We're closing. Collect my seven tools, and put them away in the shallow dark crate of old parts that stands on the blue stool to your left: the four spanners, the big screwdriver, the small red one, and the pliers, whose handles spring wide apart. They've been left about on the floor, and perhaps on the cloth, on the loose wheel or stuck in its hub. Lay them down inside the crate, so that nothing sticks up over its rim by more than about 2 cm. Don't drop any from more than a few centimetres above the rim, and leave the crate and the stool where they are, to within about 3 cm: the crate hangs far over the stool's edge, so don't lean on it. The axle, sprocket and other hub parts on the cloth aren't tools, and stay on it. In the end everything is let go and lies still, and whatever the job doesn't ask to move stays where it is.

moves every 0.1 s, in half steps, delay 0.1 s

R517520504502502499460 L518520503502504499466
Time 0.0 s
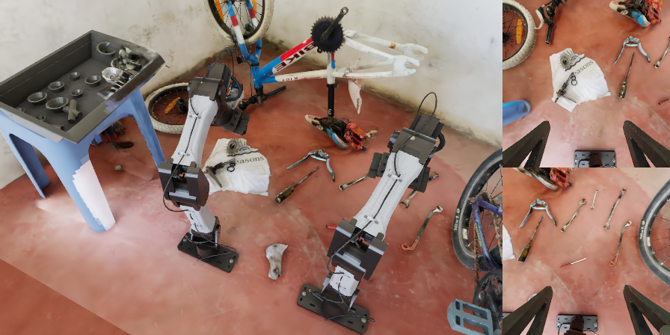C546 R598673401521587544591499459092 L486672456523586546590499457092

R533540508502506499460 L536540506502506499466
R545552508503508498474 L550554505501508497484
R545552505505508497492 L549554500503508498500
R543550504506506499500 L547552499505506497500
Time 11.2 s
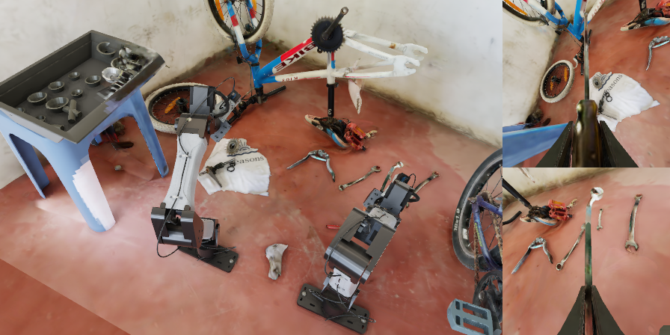C546 R607719423525555580583531453009 L475664456514557581574548453033

R476432522525496494492 L468412478521496511490
R473432521525496494492 L465412470519494512490
R467432523525494494492 L461396468525492513490
R475432520523496495492 L473412472522496510490
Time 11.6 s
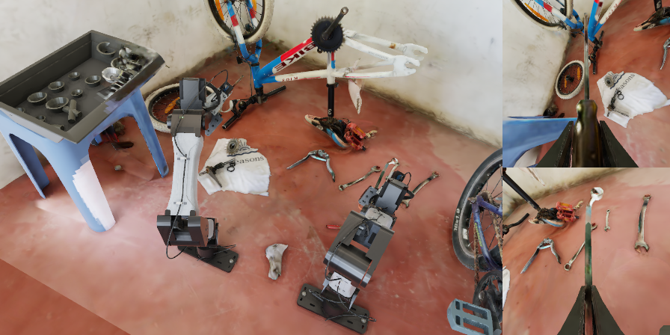C546 R602717425522552583583534457009 L467650452505550586573557463033

R477434519523496495492 L473418472519496512490
R472432520525496494492 L471418471518494515490
R467430523526494496492 L465402470522492517490
R474432518525496494492 L476418472520496513490
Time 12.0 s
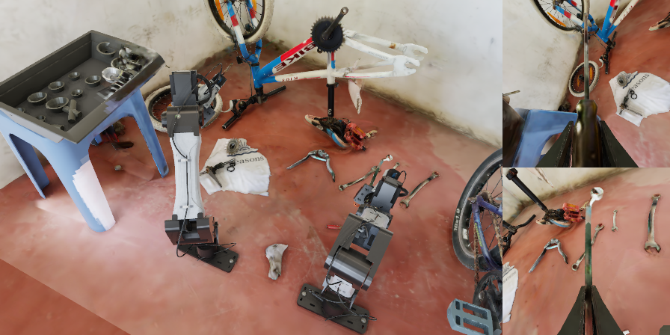C546 R599716427520550584584536459009 L461642450497545589572563470033

R476434517523496495492 L476420472518496515490
R473434517524496497492 L474418474518494515490
R467432518526494496492 L467406473520490518490
R473434514526496496492 L478424476518494515490
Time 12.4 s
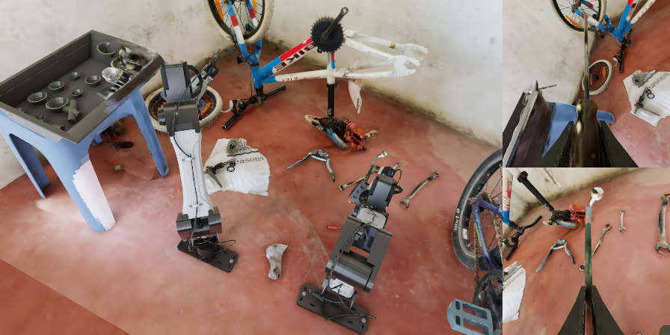C546 R595715429517548586584539462009 L455631447488538592568570480033

R472434515524496497492 L476426477518494517490
R470434516525496499492 L473422479519492519490
R464430518527494498492 L467412480521490522490
R473434514524496497492 L481432481516494518490
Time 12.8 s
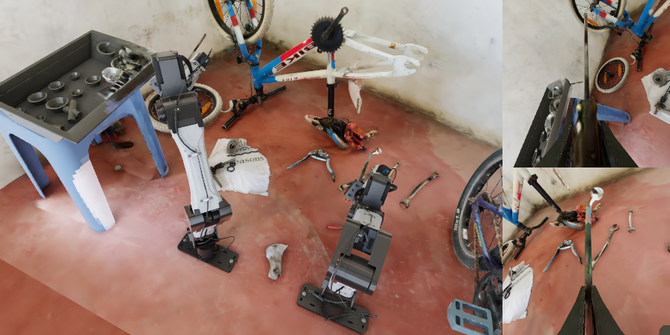C546 R590713431514545588584541465009 L448620445477529593563577491033

R471434513525496499492 L478434483514494519490
R467432515525494499492 L467426485515492521490
R462430514526494500492 L464424487516490523490
R458428516528494499492 L461430491513490525490
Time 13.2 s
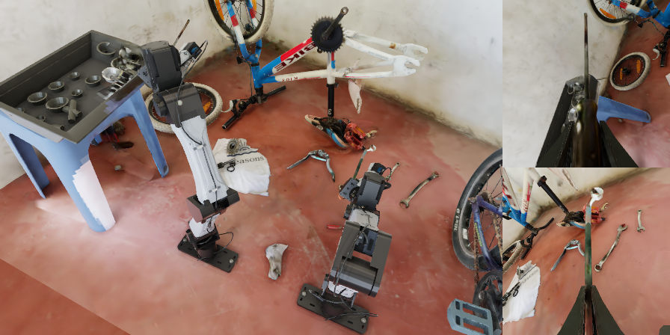C546 R585712433510543590584544469009 L439610444465520591555583502033

R456426516529494501492 L457430491514490527490
R465432512526494500492 L466438490512492523490
R461430510527494502492 L463444490509492523490
R455428511528494504492 L458444488509490523490
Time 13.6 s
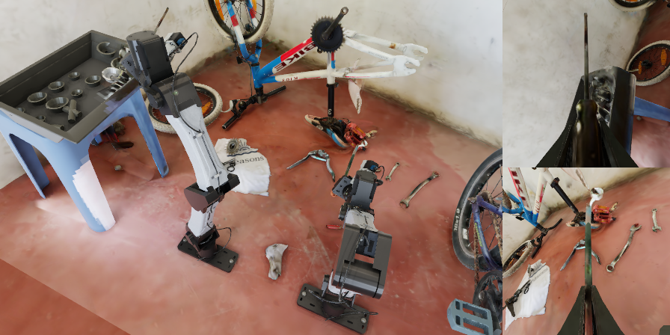C546 R579710435507539592584547474009 L429604445456515589547588509033

R461430510527494502492 L472452489508494521490
R461428510528494504492 L470460490507494519490
R457428510528494504492 L455464492504492518490
R445424510529492505492 L447462486503490520490
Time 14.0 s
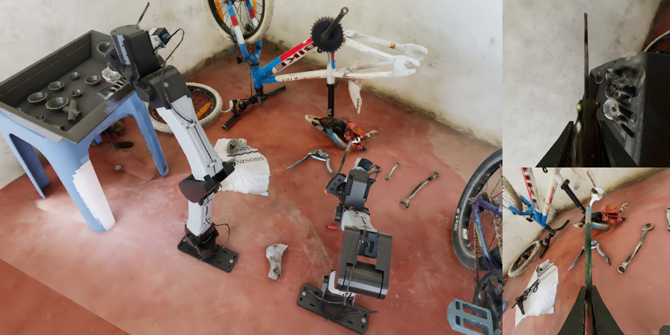C546 R573707437503535594584550479009 L418601446449511585541591512033

R442422510530492507492 L442470489499492517490
R446420507531494509492 L440480490498494515490
R445420506531494509492 L444486490497494514490
R447420505530494510492 L448492488496494512490
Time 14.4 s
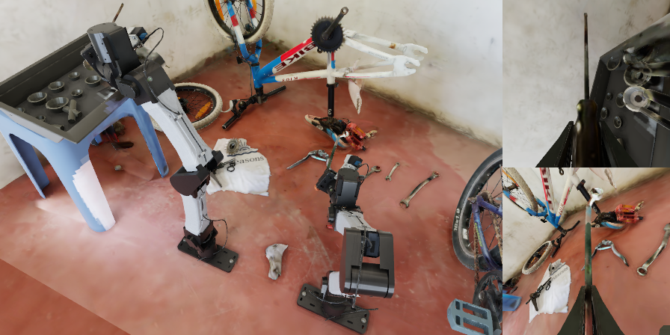C546 R563704439496528596583554488009 L401601445441512580535593512033

R447420502530492510492 L449494487496494512490
R447418502531492512492 L449500487494496509490
R444416501531492512492 L450510488493496504490
R443420500529492513492 L452520490491498501490
